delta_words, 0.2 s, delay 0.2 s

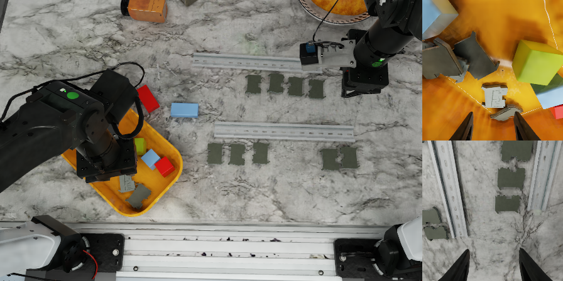R 228 613 314, -11 99 2, 9 -1 100, 54. L -215 663 149, 1 99 -14, 98 2 19, 45. Camera 712, -5 95 30, 100 5 0

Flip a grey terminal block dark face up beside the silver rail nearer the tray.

R right 0 open 1 L right 1 down 15 away 2 tipaway 0 close 1
